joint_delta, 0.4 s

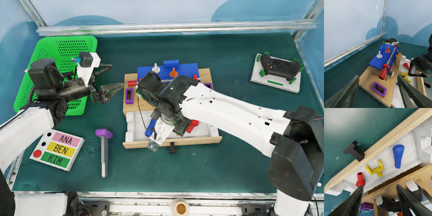R joints 52 114 94 -61 8 -97, 274 12 97, 21 4 -98, 51 85 14, 69. L joints 3 85 45 16 59 21, 377 185 209, 53 -82 -21, -84 -54 -1, 79. Camera 2 6 708, 47 5 -88, 2 -100 -5

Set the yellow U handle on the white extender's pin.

R492550536445474320499 L500500500501502500501
